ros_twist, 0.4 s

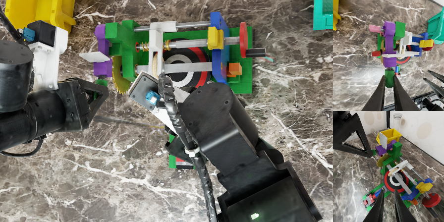R 351 -30 177, 46 68 -58, 83 -56 0, 22. L 360 95 181, 33 -26 -91, 5 -95 30, 17. Camera 299 -189 692, 7 32 -95, 3 -95 -32

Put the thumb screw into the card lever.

right_twist: {linear: {x: 0.000, y: 0.000, z: 0.000}, angular: {x: 0.00, y: 0.00, z: 0.00}}
right_gripper: {position: 0.022}
left_twist: {linear: {x: 0.000, y: -0.003, z: -0.001}, angular: {x: 0.56, y: 0.01, z: -0.05}}
left_gripper: {position: 0.000}
